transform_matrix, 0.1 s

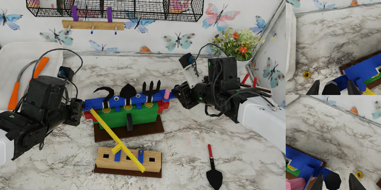R 425 -168 159, 63 42 -65, 54 -84 -2, 42. L 368 156 155, 74 -17 -65, -23 -97 0, 43. Camera 1 -4 698, 59 -7 -80, -3 -100 6
right matrix: 0.551 0.543 0.633 0.425 0.343 -0.839 0.422 -0.168 0.760 -0.015 -0.649 0.159; gripper: 0.042
left matrix: 0.635 -0.230 0.738 0.368 -0.150 -0.973 -0.175 0.156 0.758 0.001 -0.652 0.155; gripper: 0.043

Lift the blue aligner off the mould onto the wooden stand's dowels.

right matrix: 0.553 0.536 0.638 0.428 0.345 -0.844 0.411 -0.164 0.759 -0.007 -0.651 0.153; gripper: 0.043
left matrix: 0.635 -0.230 0.738 0.368 -0.149 -0.973 -0.175 0.156 0.758 0.001 -0.652 0.155
